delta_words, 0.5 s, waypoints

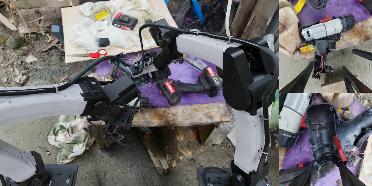R 41 623 507, -36 92 15, -37 -29 88, 54. L -72 617 316, 12 94 30, 95 -2 -32, 73. Camera 703, 0 83 56, 100 0 0

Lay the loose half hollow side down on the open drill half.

R right 3 up 22 away 7 tipaway 2 cw 1 tipleft 2 close 11 L left 10 down 7 ccw 1 tipleft 2 open 1
